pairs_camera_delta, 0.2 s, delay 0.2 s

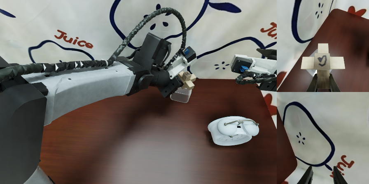R 321 -92 426, -4 -56 83, 13 -83 -55, 37. L 135 -33 533, 72 8 69, 41 75 -52, 19. Camera 552, -4 -53 -85

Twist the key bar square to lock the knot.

R: position x=+0 y=-1 z=-2 rotation rx=+0.5 ry=+0.2 rz=-0.1 grip=-1 | L: position x=+0 y=-7 z=+1 rotation rx=+1.5 ry=-0.6 rz=-0.9 grip=-19
